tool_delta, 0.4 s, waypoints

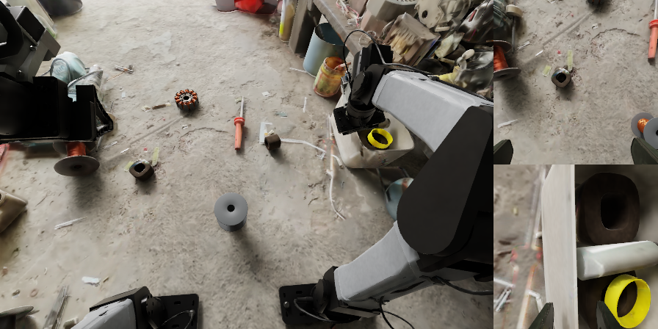R 318 432 376, 41 85 35, 90 -44 2, 35. L -249 240 198, -3 88 48, 100 -1 7, 92. Camera 550, 3 87 49, 100 -3 0

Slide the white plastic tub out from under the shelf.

R498494510501498499499 L500500500
